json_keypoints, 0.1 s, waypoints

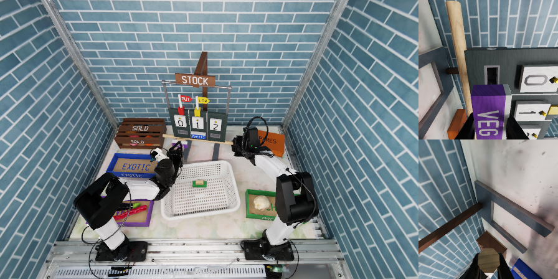R 462 -186 163, 71 32 -62, -68 10 -73, 18. L 412 86 208, 99 -15 1, -1 -1 100, 33. Camera -126 -51 893, 64 -1 -76, -1 -100 1
{"right": {"points": [376.3, -224.3, 238.2, 474.7, -187.8, 177.0, 448.7, -184.0, 149.4]}, "left": {"points": [293.6, 103.9, 207.1, 412.0, 85.9, 234.6, 412.4, 86.2, 181.3]}}

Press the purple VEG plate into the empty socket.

{"right": {"points": [377.0, -224.6, 238.8, 468.6, -186.9, 170.4, 454.9, -184.9, 156.0]}, "left": {"points": [276.7, 65.4, 203.6, 395.3, 48.1, 215.9, 395.6, 48.0, 195.9]}}
